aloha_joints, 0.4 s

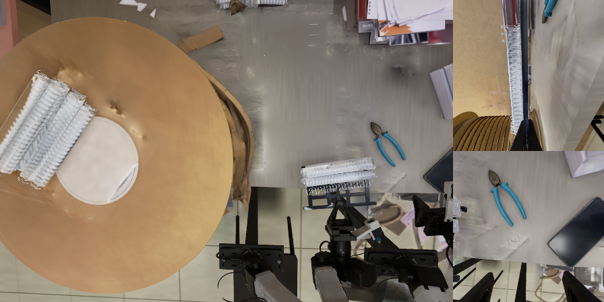R joints -6 55 42 -48 -5 -10, 238 -238 131, 49 4 -87, 10 -100 1, 75. L joints -83 117 28 54 -84 55, 199 -27 64, 100 3 -6, -6 0 -100, 3. Camera 451 210 917, -11 10 -99, -1 -99 -10
[-1.453, 2.037, 0.481, 0.947, -1.466, 0.961, 0.03, -0.097, 0.954, 0.732, -0.844, -0.084, -0.179, 0.80]

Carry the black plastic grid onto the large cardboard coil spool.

[-1.439, 1.560, 0.477, 0.607, -1.473, 1.114, 0.00, -0.097, 0.954, 0.732, -0.844, -0.084, -0.179, 0.80]
